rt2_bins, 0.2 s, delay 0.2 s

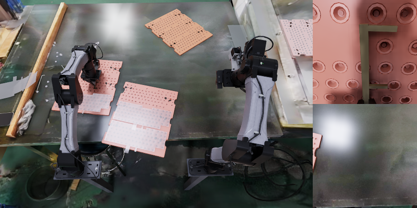R 273 -358 307, 47 -1 -88, -1 -100 0, 92. L 485 294 26, -3 3 -100, -11 -99 -3, 6. Camera -194 -45 932, 51 -2 -86, -2 -100 1

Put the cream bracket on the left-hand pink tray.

0 128 128 128 128 128 128 0 128 128 128 128 127 128 251
